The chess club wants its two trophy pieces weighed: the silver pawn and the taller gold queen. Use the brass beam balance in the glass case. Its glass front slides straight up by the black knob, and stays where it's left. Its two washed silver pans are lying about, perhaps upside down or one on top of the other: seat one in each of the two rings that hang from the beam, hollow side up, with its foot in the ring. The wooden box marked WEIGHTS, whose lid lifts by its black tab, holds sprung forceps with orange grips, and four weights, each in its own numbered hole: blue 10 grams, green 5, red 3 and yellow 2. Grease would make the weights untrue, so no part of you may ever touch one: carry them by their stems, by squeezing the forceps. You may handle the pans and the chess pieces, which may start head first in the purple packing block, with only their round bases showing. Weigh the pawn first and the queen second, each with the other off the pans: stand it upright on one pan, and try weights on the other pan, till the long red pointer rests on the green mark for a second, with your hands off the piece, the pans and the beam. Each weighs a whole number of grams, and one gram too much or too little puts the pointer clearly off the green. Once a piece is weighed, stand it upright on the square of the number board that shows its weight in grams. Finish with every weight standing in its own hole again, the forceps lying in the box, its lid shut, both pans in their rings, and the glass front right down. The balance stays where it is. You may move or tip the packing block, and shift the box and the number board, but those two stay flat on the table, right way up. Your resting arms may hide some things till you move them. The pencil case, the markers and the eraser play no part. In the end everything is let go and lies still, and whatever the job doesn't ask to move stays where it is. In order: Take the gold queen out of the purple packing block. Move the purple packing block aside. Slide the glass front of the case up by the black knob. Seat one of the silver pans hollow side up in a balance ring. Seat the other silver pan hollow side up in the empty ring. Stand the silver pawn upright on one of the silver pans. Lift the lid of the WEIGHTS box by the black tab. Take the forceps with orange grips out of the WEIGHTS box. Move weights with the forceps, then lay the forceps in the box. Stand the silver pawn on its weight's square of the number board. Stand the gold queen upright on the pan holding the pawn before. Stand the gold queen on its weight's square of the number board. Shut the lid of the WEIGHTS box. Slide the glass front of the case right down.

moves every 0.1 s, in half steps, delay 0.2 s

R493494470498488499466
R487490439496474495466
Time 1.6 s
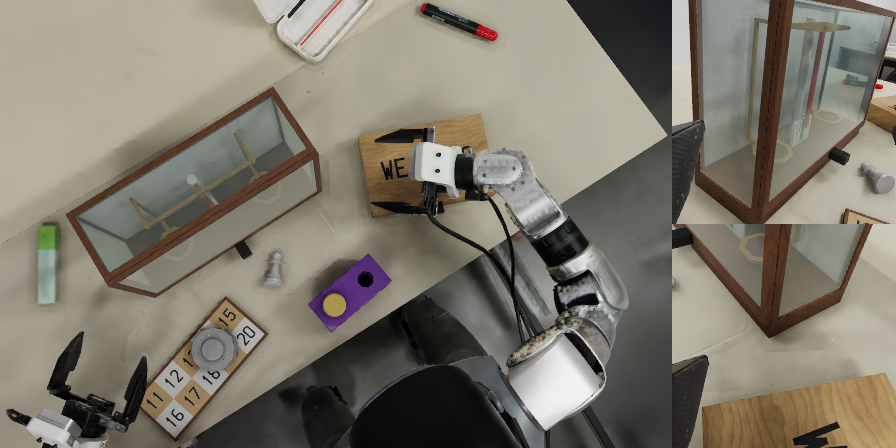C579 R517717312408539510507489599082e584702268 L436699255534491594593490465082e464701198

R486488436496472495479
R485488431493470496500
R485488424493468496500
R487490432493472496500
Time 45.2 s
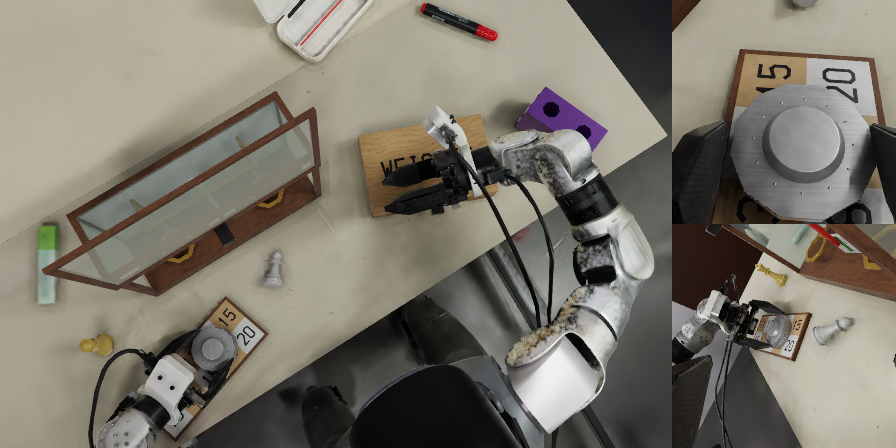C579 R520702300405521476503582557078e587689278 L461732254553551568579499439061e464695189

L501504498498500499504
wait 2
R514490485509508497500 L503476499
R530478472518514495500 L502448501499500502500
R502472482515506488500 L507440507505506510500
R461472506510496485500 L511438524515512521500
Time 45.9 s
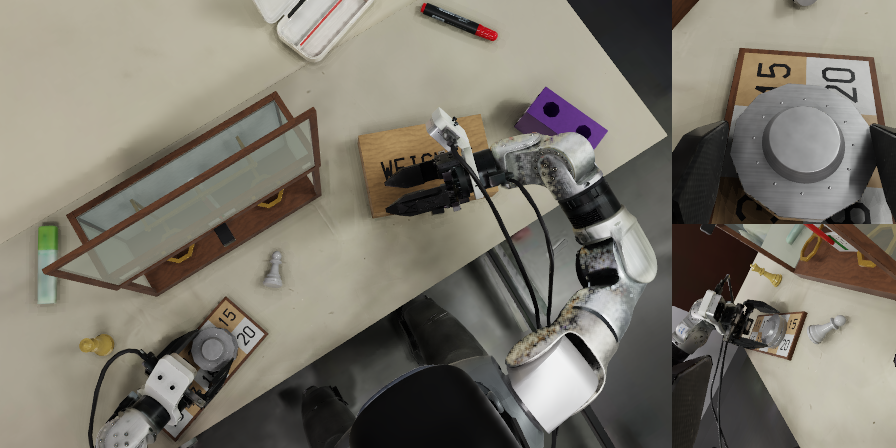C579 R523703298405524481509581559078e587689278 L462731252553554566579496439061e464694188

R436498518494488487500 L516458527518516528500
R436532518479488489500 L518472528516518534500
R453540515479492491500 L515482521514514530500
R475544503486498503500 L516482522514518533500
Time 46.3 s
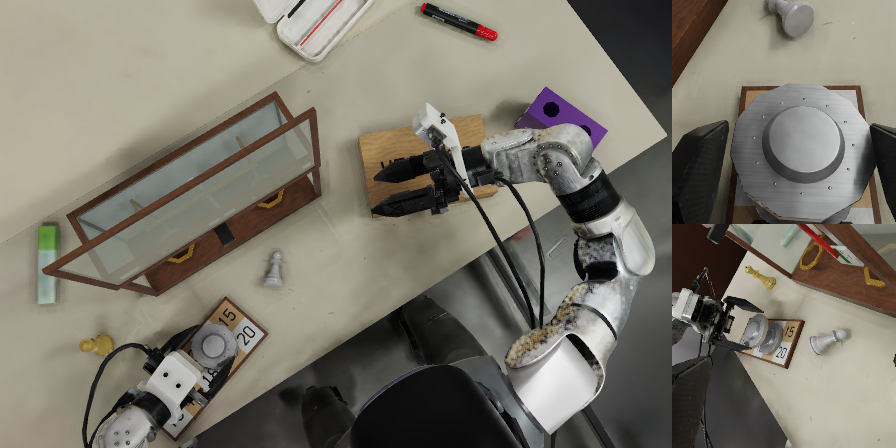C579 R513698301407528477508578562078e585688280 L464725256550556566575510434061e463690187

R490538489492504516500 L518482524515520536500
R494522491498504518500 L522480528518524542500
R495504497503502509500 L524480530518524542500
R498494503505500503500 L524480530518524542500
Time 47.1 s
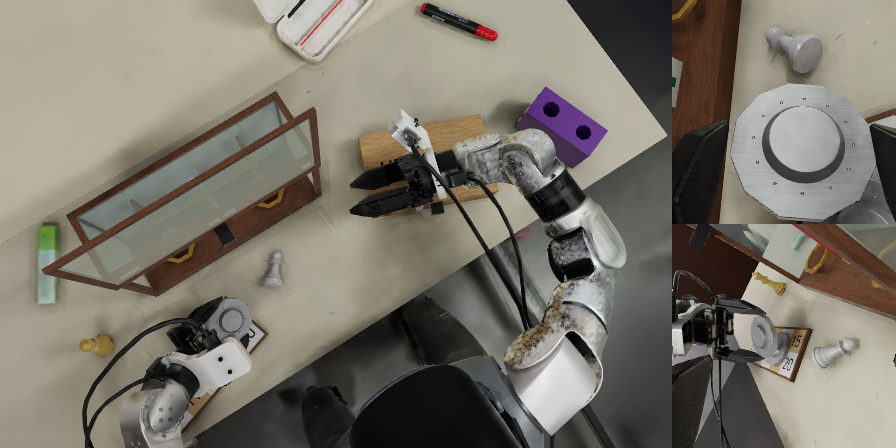C579 R509705300405520476503582557078e580692281 L471721265539565565544549425061e460688190

L523484527517522544500
L523484527517522544500
L522484528516524541500
L525486528516524541500
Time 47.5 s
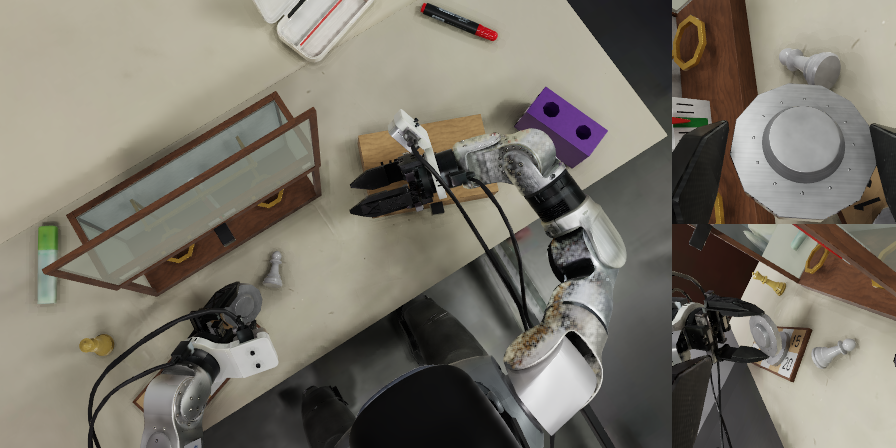C579 R509705300405520476503582557078e580692281 L474720269532567567524562425061e459688192

L525486528516522541500
L524488525515522543500
L523486527515522543500
L523486527517522544500
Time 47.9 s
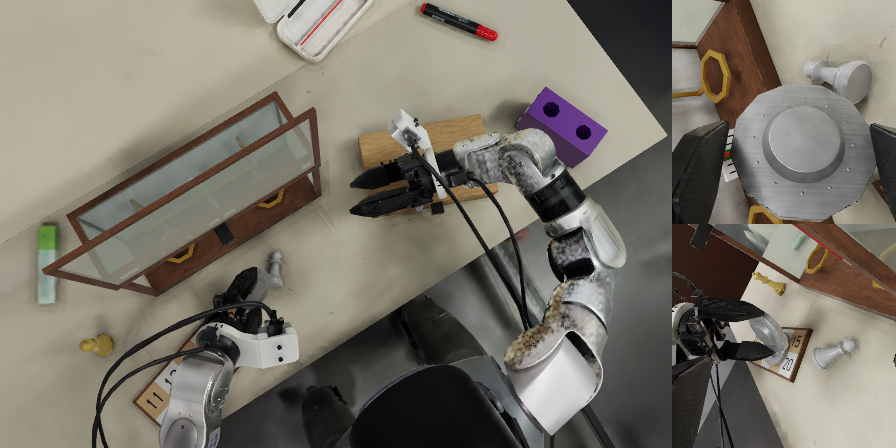C579 R509704300405520476503582557078e580692281 L479718274524568569495572431061e458689197

L523486527517522544500
L522486526517522544500
L523486527515522543500
L523486527515522543500
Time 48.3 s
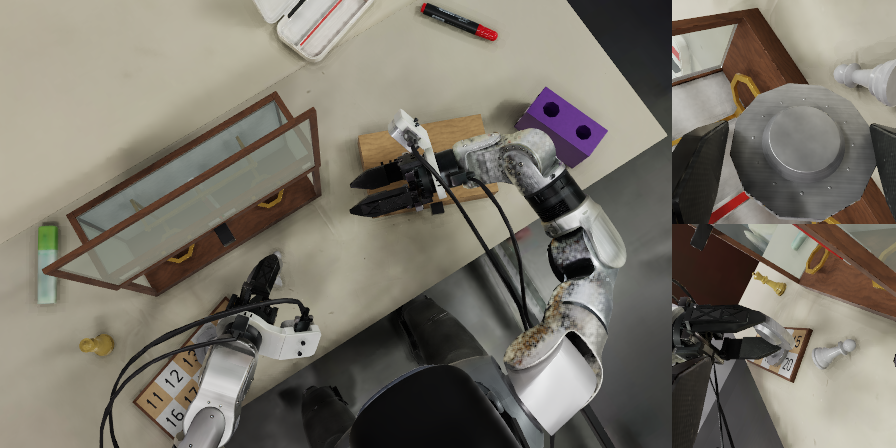C579 R509704300405520476503582557078e580692281 L483716279516567572468573440061e457691203

L523486527518524542500
L522486526517524544500e506514535
L523484527517522544500e508514536
L521482530517522544500
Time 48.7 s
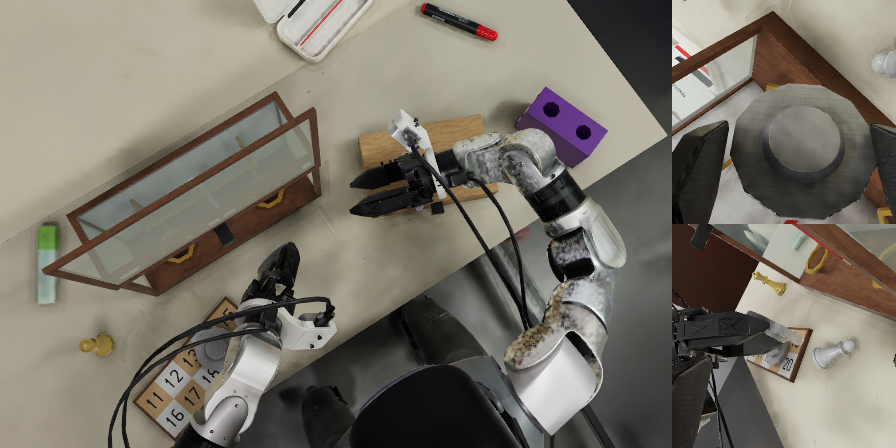C579 R509704300405520476503582557078e580692281 L486715282511564576447568449061e458692209

L517482530518520545500
L518486528517522544500
L520484527517522544500
L519484529517520544500
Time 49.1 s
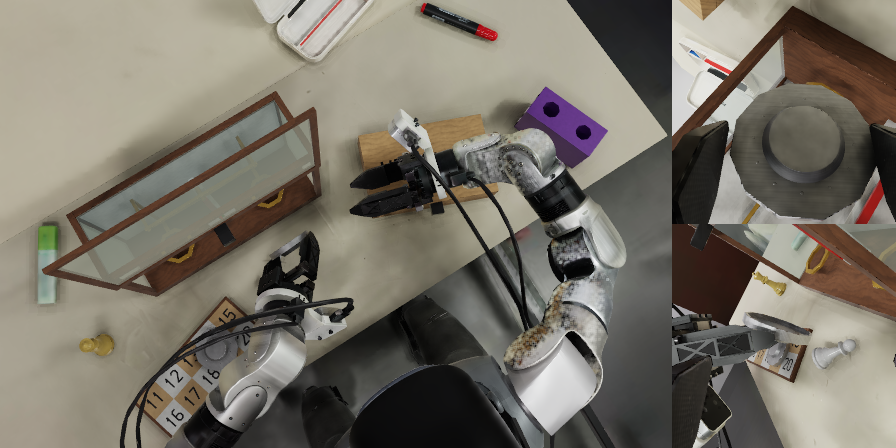C579 R509704300405520476503582557078e580692281 L490713287507559580426557464061e459694215

L522484528517520544500
L519484529517520544500
L519482529517522544500
L511486519512514529500
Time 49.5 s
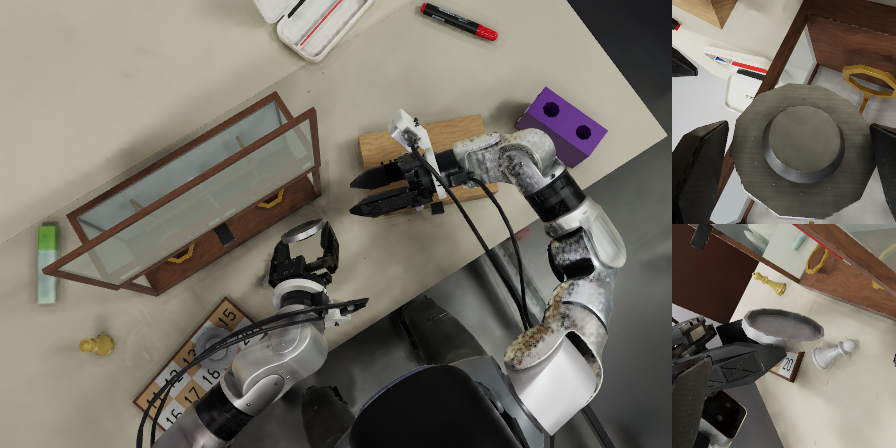C579 R509704300405520476503582557078e580692281 L494711292504554584411540479061e460693222

L510488518512512526500
L511486519513512525500
L515482521513514528500
L507484514511510519500
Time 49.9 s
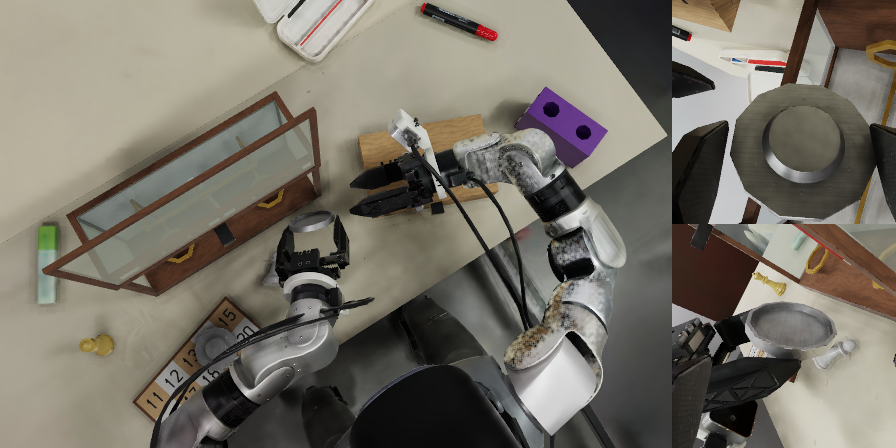C579 R509704300405520476503582557078e580692281 L497711295502549587403522490061e461692226

L506484513510508518500
L506484516510508518500
L510482518510510521500
L510482518512510522500
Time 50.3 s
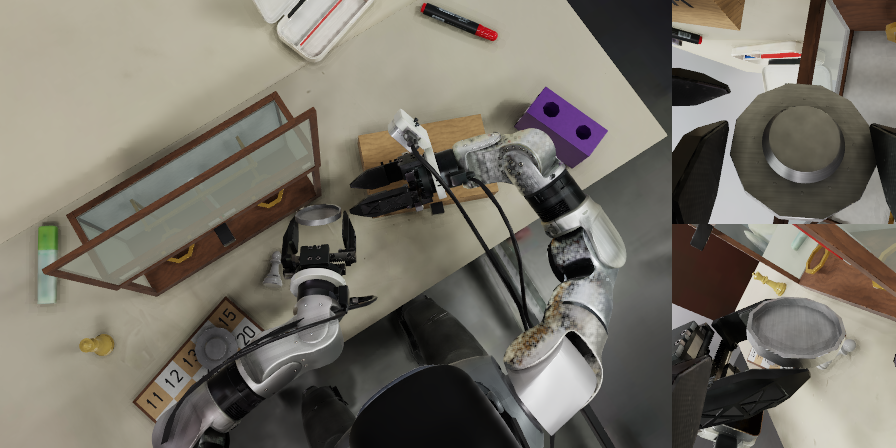C579 R509704300405520476503582557078e580692281 L499710297503546589401512497061e462691229

L507484514511508516500
L503486509508504510500
L500486507507502504500
L500484507505500503500
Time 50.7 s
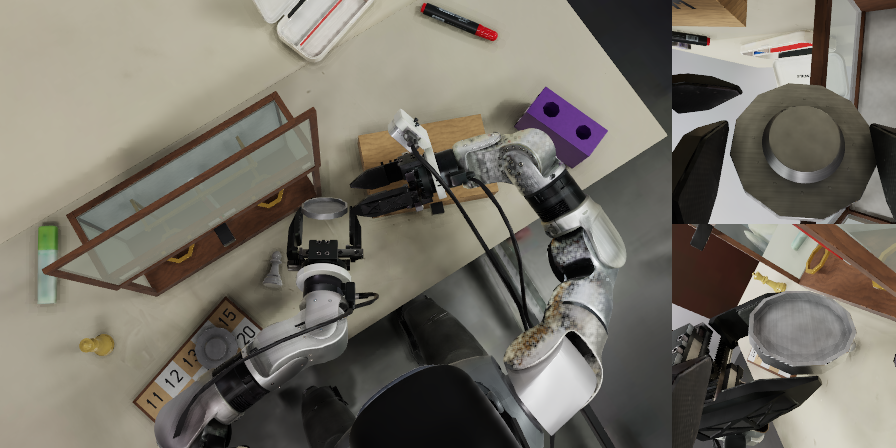C579 R509704300405520476503582557078e580692281 L500710299503543590400504501061e462691231

L500484507505500503500
L500484507505500503500
L500488504
L498490503
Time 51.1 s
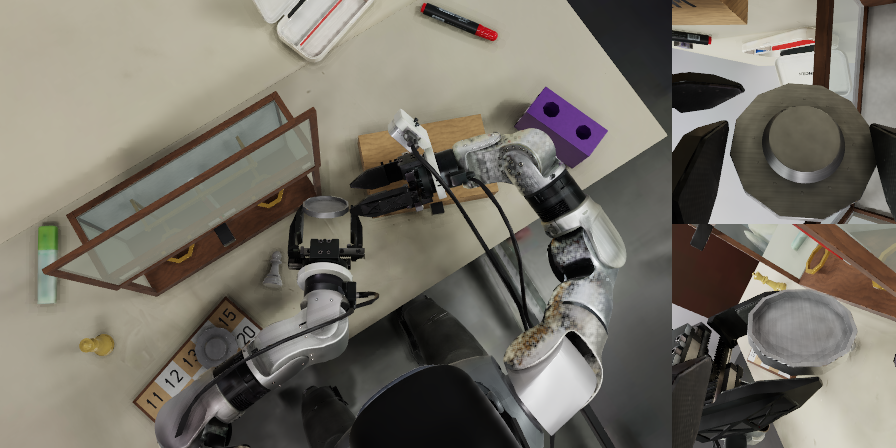C579 R509704300405520476503582557078e580692281 L500709299503542590400503502061e462690231

L499494502
L500496500
hold
hold
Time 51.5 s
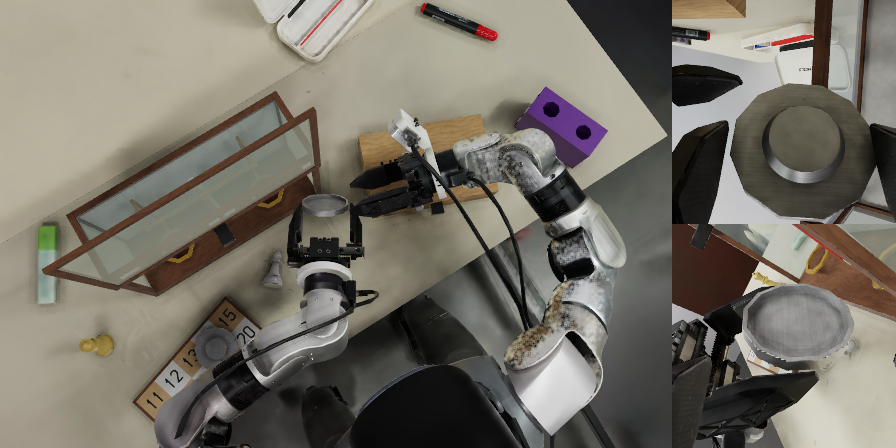C579 R509704300405520476503582557078e580692281 L500708299503542591400502502061e462690231

hold
R482502498
R467504496499502502500
R470504495
R474506495
R477504495
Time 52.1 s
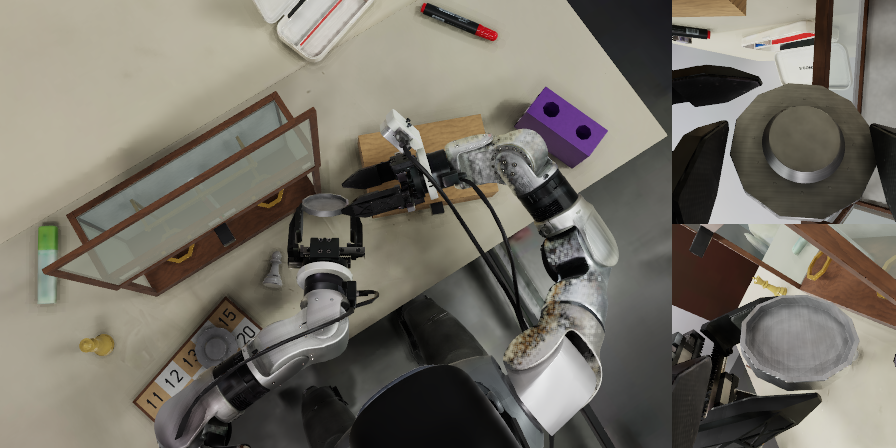C579 R506704300405520476502582557078e578693281 L500708299503541591400502502061e462690231

R475504494496500500500
R482506495
R482506495
R483506494
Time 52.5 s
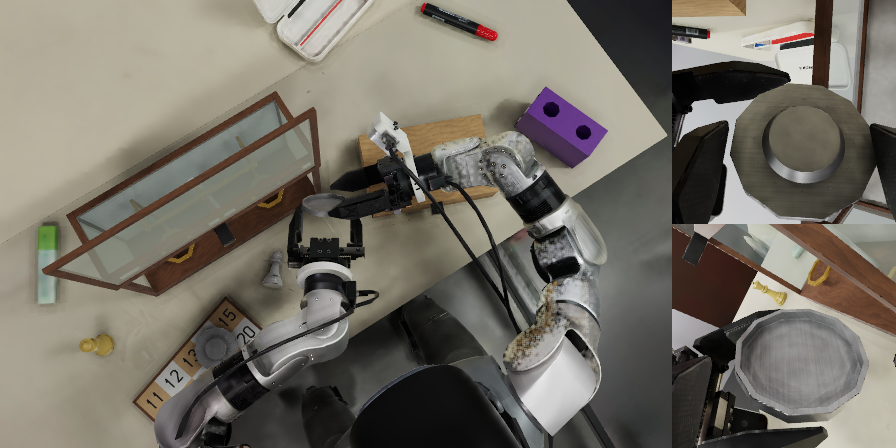C579 R502705300405519477503582557078e575695282 L500708299503541591400502502061e462690231

R483506494
R484506495
R489504495497500501494
R495504497498500499494
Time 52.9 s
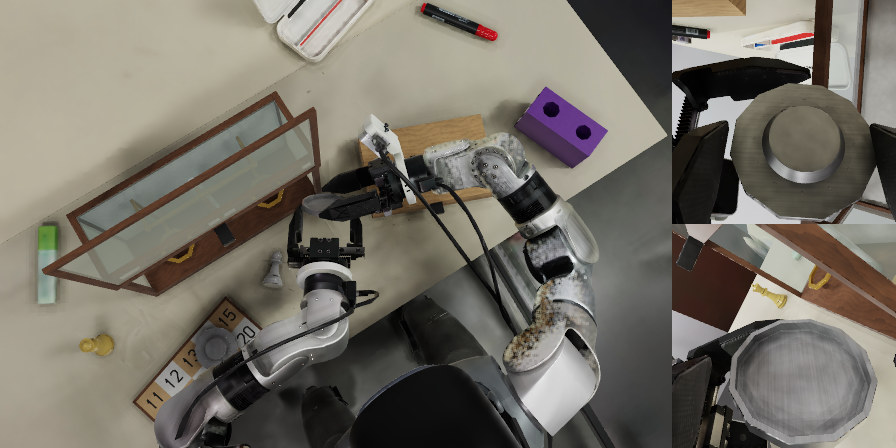C579 R499705299405519477503582557078e573696282 L500708299503541591400502502061e462690231

R498502496498500499488
R498502496498500499488
R499502494499498502488
R499500494499498502488
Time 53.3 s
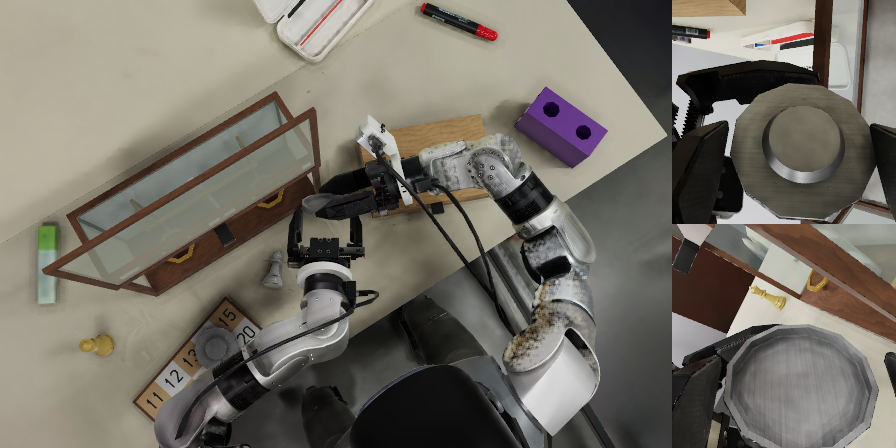C579 R498706299405520478504582556064e573696282 L500708299503541591400502502061e462690231

R499502497500498500488
R500502496498500499494
R500504496498500499494
R499502497498500499494
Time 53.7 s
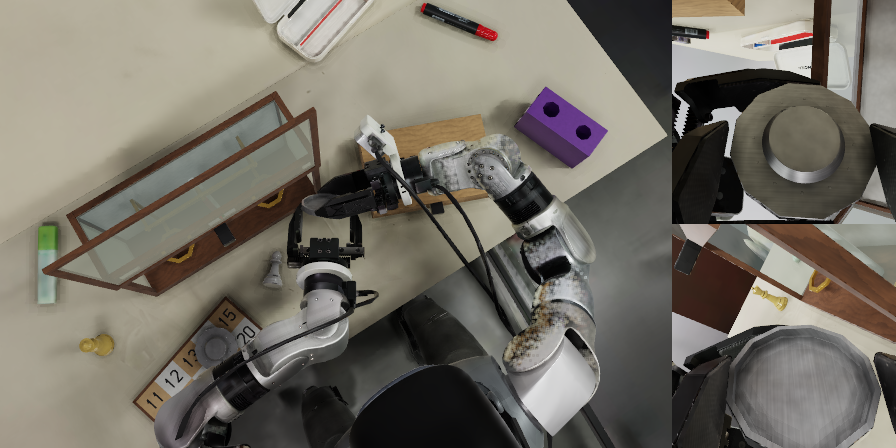C579 R498705299405519477503582556061e573696282 L500708299503541591400502502061e462690231

R499502497498498499504
hold
hold
hold
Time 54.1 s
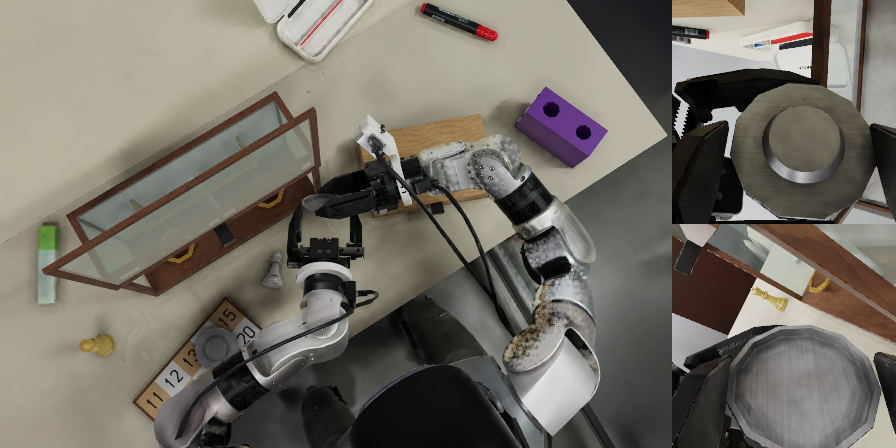C579 R498705299404519477503583556061e573696282 L500708299503541591400502502061e462690231

hold
L500500500501500498519
L502500501501500498519
R500498504 L500500500500500500513
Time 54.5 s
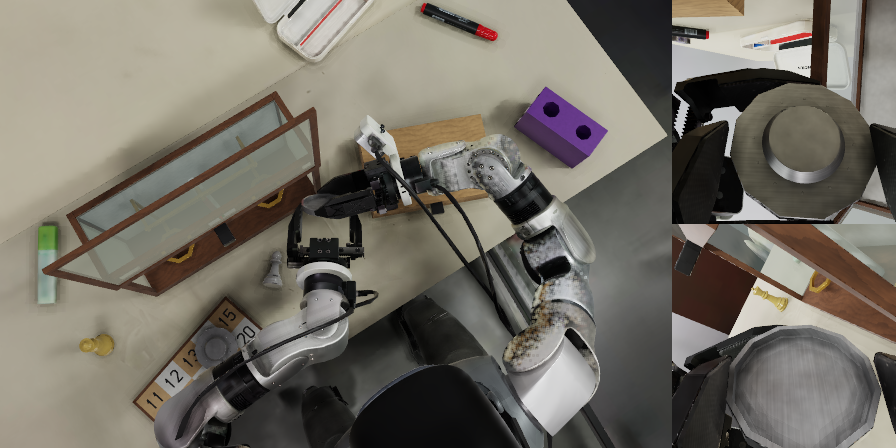C579 R498706298405519476503583556061e573696282 L500708299503541591400502502063e462690231

R502496508
R500496507
R501496506
R502498504
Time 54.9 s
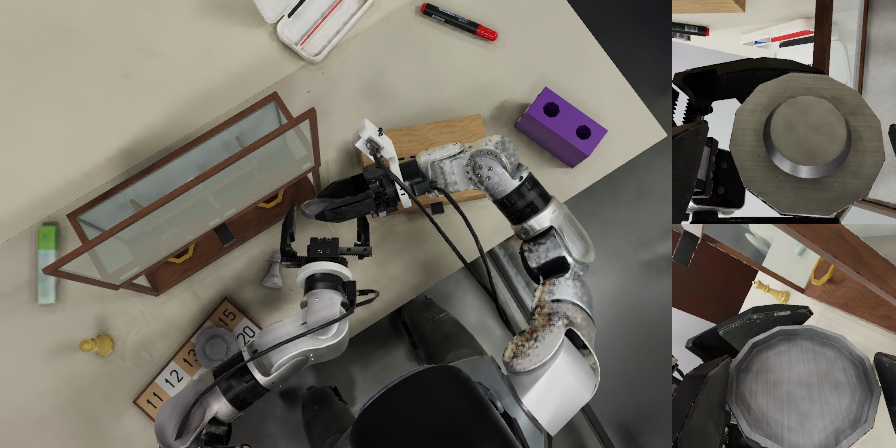C579 R498706298405519475503583555061e573696282 L500707300503541591400503502078e462690231

L498490473
L499478447
R511498502504504498500 L502470427
R522498502507506497500 L508468422
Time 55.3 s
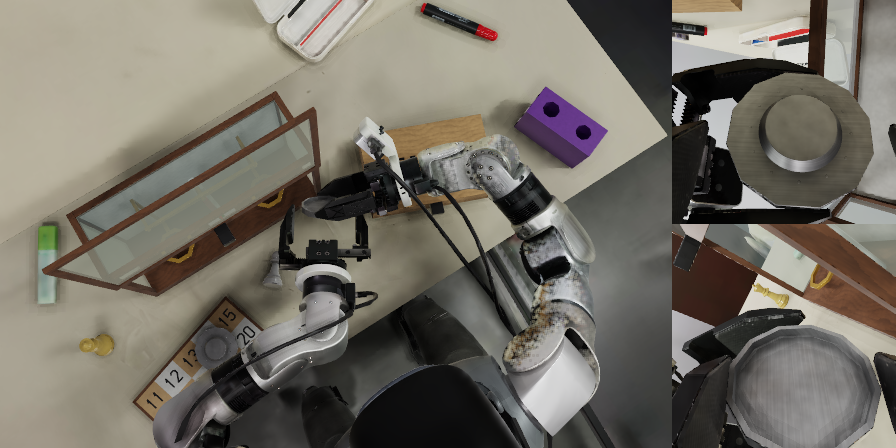C579 R498706298405519476503583556061e573696282 L499706296501540592400501501078e461689229

R514498497512512493500 L496464433499496494500
R498498489518516490500 L482460446498490492500
R483498482522520488500 L462456471498476484500
R480500480526522486500 L445454489499468480500
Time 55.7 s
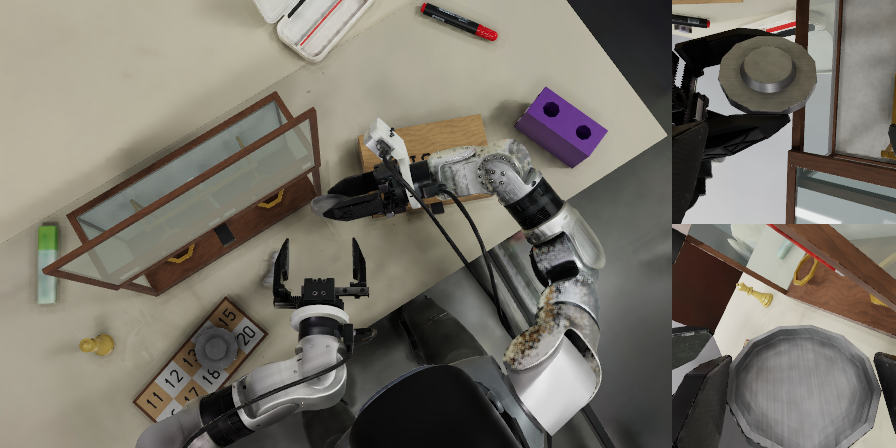C579 R501707299405525483510580560061e576697280 L498700286500540592400502499079e458687224

R485498486517516492500 L461470498498476484500
R484500487518516490500 L459476497497476482500
R481508488521522485500e479530477 L456476498499474476500
R478510483526524481500e472534477 L444474498499466468500
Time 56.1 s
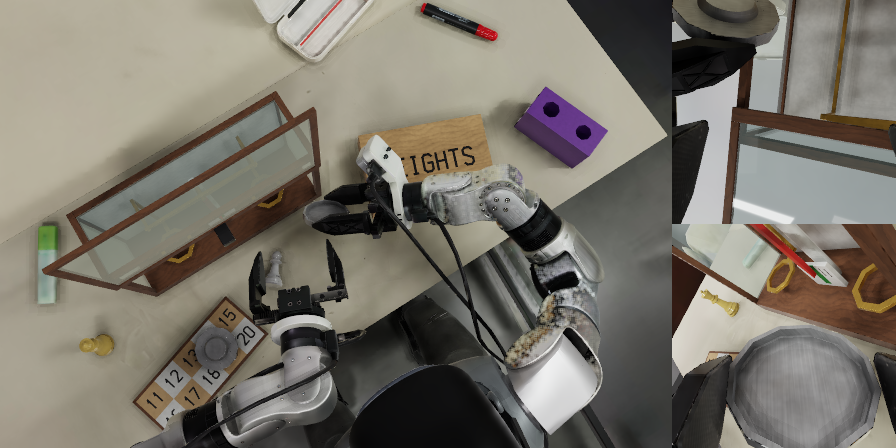C579 R498708297406535500526568568061e576701276 L490693283489541591402511484079e455682221

R480512483528524478500 L447478497501466465500
R485516493529526473500 L449486494502468461500
R482514491528524475500 L450490492504470460500
R479512499528524475500 L455492492505472458500
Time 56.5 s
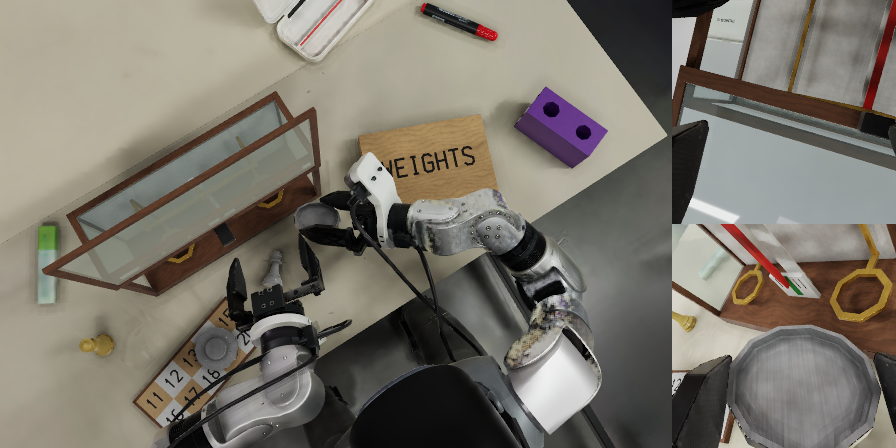C579 R495709295413545521544553573061e571705273 L481688282480543588410529466079e454680216

R480514501527524472500 L462492492507474459500
R481518504527524472500 L463496491507474459500
R482522505529524473500 L466498490508476458500
R483524508533526478500 L467502488508476458500
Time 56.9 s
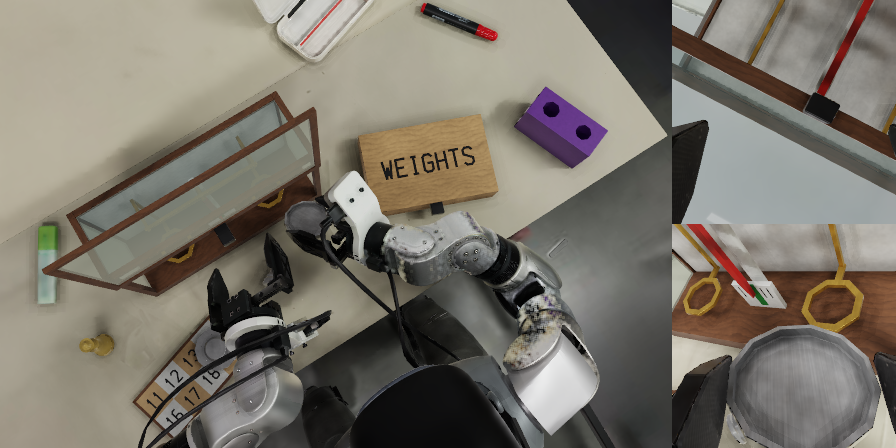C579 R492710296423551538560536572061e565707273 L475688280477545586424547455079e453680211

R481526507534526484500 L470502488511478457500
R482530505537526491500 L474504488511480457500
R480532501539524494500 L475504487513480458500
R479534499540524500500 L478504486513482458500
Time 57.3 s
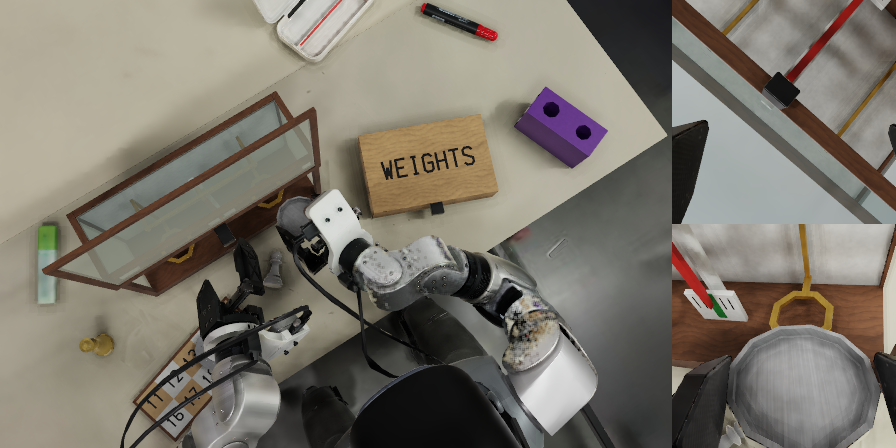C579 R489714298437550559574516566061e558710270 L470689278477547585445566449079e454682205

R475532494543520504500 L476506485513482458500e516534468
R482520491531512503500 L479506484514482459500e519542470
R488506490518502502500 L480506487516482460500
R490496489506498502500 L479508484516482460500
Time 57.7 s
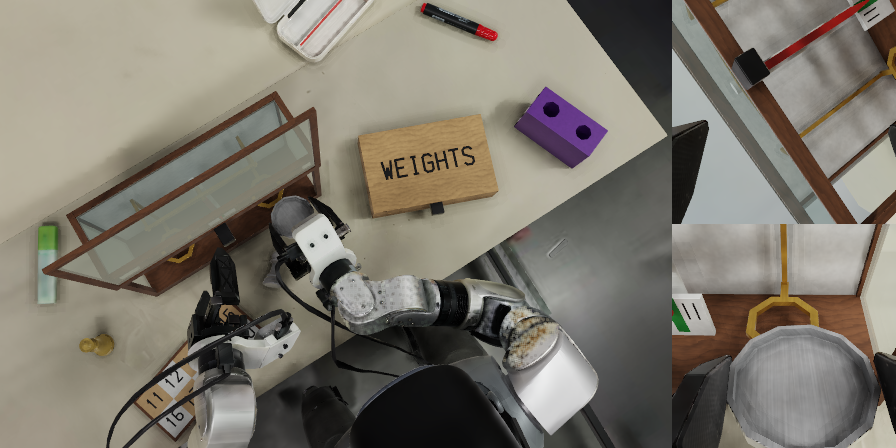C579 R487720299448537577583502555061e556712265 L467691275480548586470580448079e456686199

R491496487 L484510485515484458500
R491498487 L485512483515486458500
R491498487 L485514483514486459500
R495498490 L486518481514486459500
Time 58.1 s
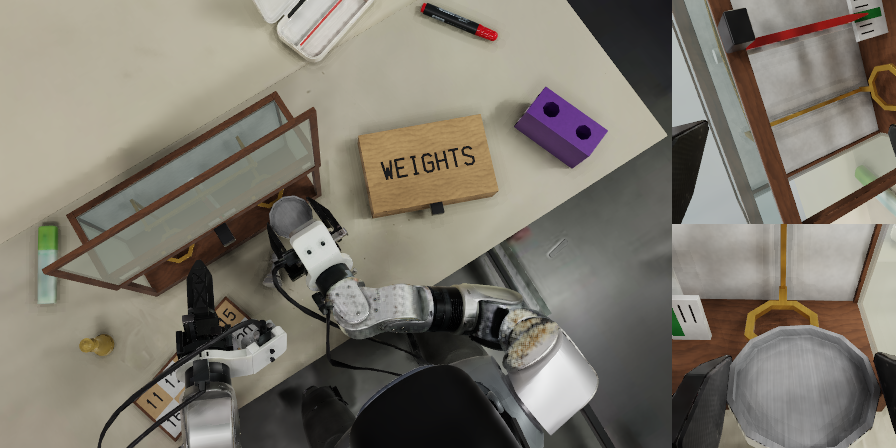C579 R486721299449533579584500554061e556713263 L464693272483544588499590455079e462694193

R497498493 L488518482514488459500e544546480
R498500496 L489518484514488459500e547544483
L489520484513488461500
L493524481512490460500
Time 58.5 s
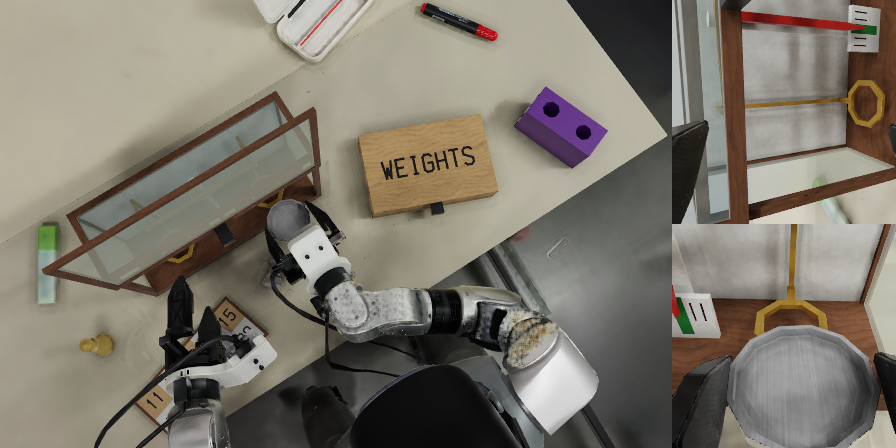C579 R486721298448532579583499555061e555713263 L461695270485540591523590464079e468700188

L495524482513490458500
L495522482513490458500
L495522482513492458500
L496522481512492455500
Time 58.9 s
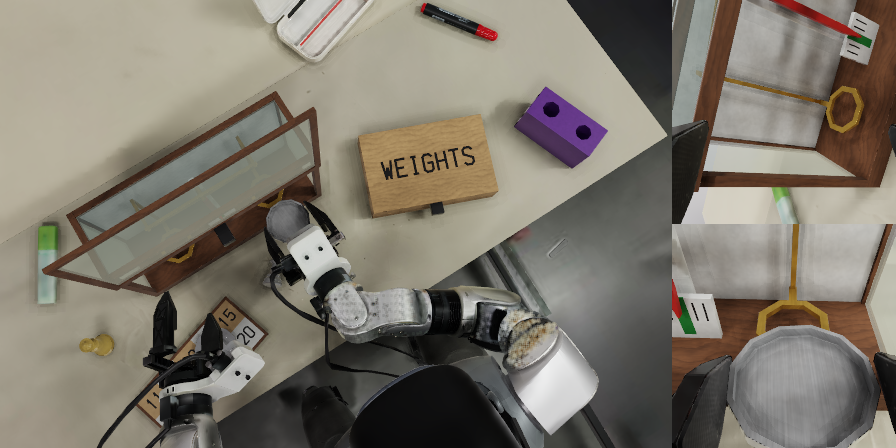C579 R486721298448532579583500555061e555713263 L459699266486534593550584476079e477706186

L496520481512492455500
L497518482512492455500
L497520482512494455500
L497520482512494455500
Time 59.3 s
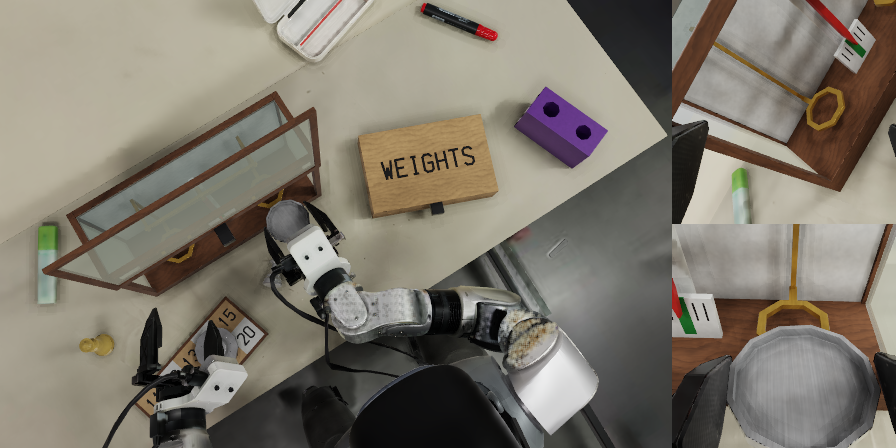C579 R486721298448532579583500555061e555713263 L457701263488530595568572486079e483709185

L499518480511494453500
L500516481511496453500
L499516480510496452500
L497516482510496452500
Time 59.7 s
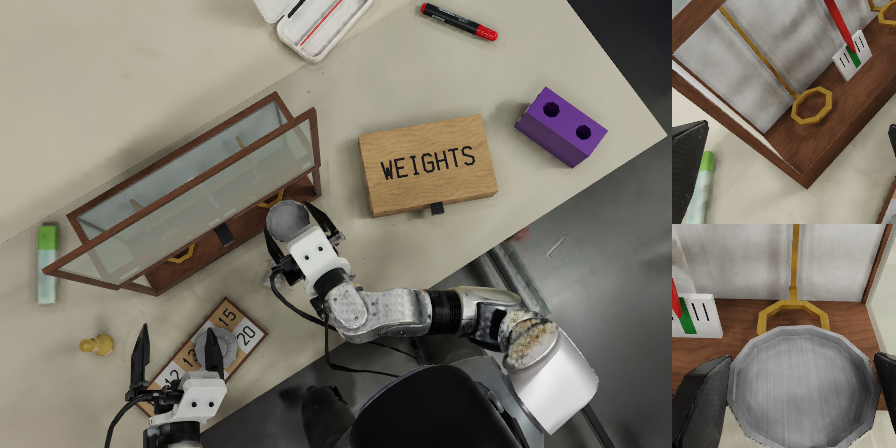C579 R486721298448532579583500555061e555713263 L455703259489524596586550497079e488711185

L499514480508496450500
L499512480508498450500
L497508482508500450500
L496506481508500450500
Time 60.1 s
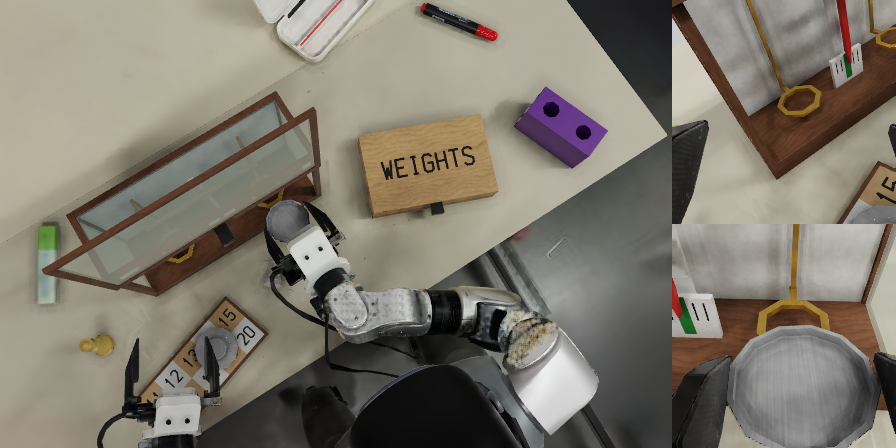C579 R486721298448532579583500555061e555713263 L453705256491521597597526503079e490712185

L496504481506500449500
L496502481506502449500
L497498482506504449500
L496496481506506449500
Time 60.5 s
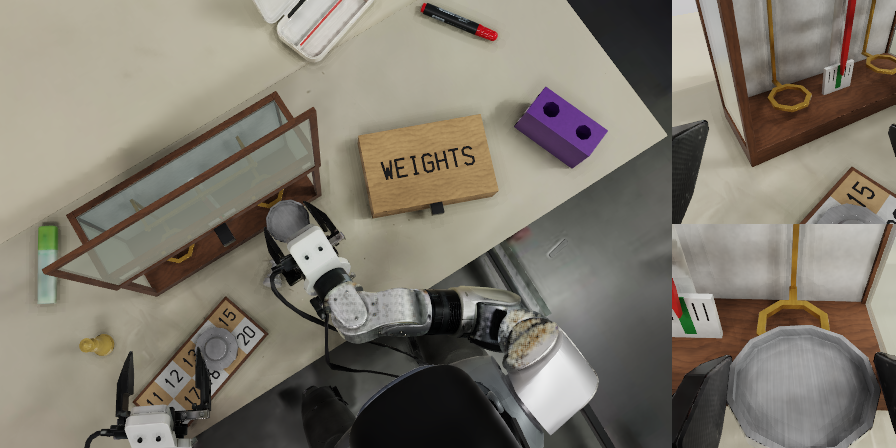C579 R486721298448532579583500555061e555713263 L450705253493518598600502507079e489712186

L496492481505508448500
L496488481504510450500
L496486481502510449500
L496482481503512452500
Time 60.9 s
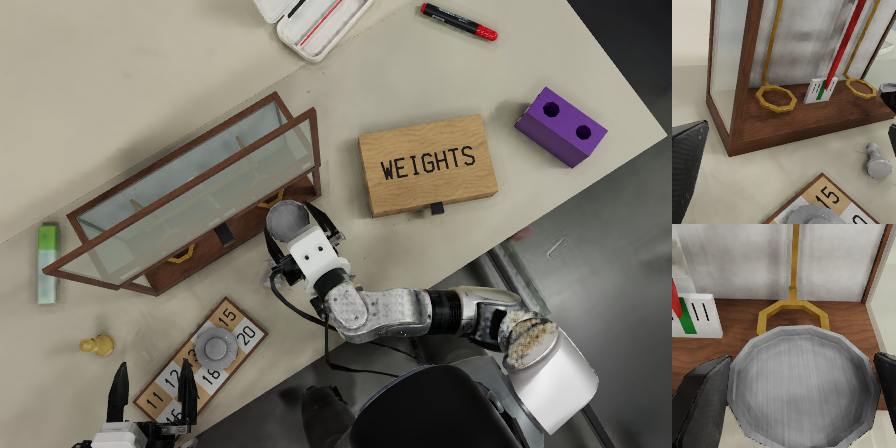C579 R486721298448532579583500555061e555713263 L447702249500515599596471504079e484710186

L496482483502512456500
L499484487501512465500
L501488491500512471500
L501490491501512477500
